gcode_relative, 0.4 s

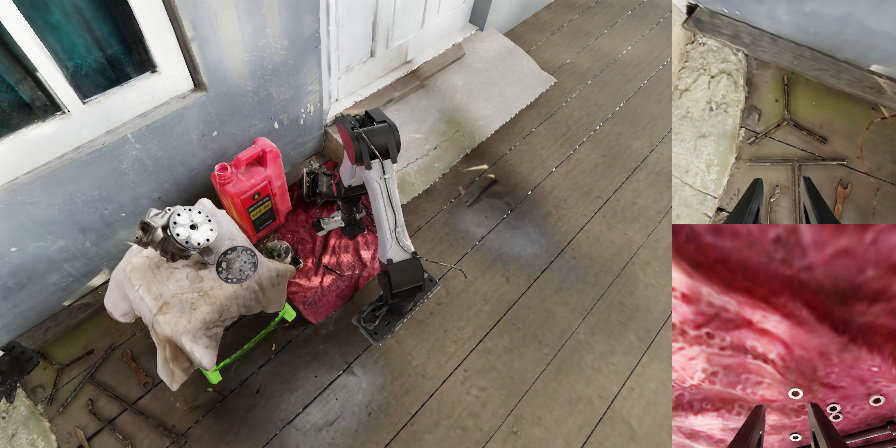R 283 -421 24, -2 0 -100, 87 -49 -2, 32. L 448 408 181, 45 17 -88, 35 -94 -1, 29. Camera -120 -17 1014, 39 -34 -85, -66 -75 -1

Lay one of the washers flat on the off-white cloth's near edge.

T1 G91 G1 X-0.2 Y0.0 Z0.5 A0.0 B0.0 C0.0 S32.0
T2 G91 G1 X0.0 Y0.0 Z0.0 A0.0 B0.0 C0.0 S30.0
